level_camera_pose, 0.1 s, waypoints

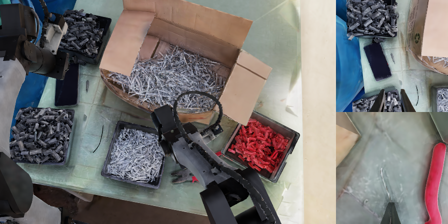R 59 881 250, 21 95 22, 47 10 -87, 1. L -276 693 422, 13 89 43, 96 0 -27, 24. Camera 896, 0 92 39, 100 0 0
R515720313521595522547510413001 L431673355513589543596500473024

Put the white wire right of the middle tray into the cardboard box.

R514703312528592528551511415000 L431673356511589543597500474024
